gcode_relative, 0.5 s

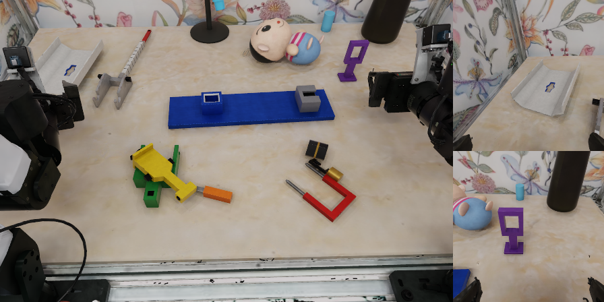R 378 -308 102, 96 -1 -26, 0 -100 3, 93. L 337 373 119, 91 40 -10, 38 -91 -18, 93. Camera -111 36 481, 63 -1 -77, -2 -100 -1

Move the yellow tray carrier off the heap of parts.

T2 G91 G1 X-7.6 Y-17.0 Z33.1 A-6.1 B7.3 C1.4 S63.6
